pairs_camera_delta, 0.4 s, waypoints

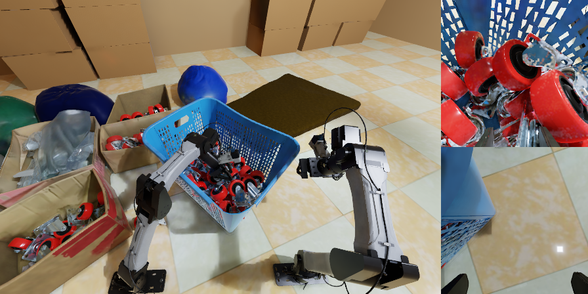R 341 89 656, -5 27 96, 100 -2 6, 92. L 41 124 769, 69 63 36, -11 58 -81, 41. Camera 833, 1 -68 -73

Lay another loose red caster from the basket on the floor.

R: position x=+0 y=+0 z=+0 | L: position x=-5 y=-1 z=+3 rotation rx=+0.0 ry=-0.9 rz=-0.3 grip=-41
